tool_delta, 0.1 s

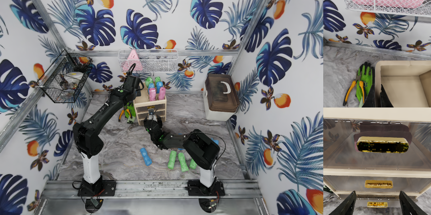R -67 745 512, -17 29 94, 98 -3 19, 67. L -190 612 636, -16 57 81, 98 1 18, 8. Camera 886, 0 78 62, 100 0 0

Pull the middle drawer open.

R504501509499502502501 L500500500500500500492
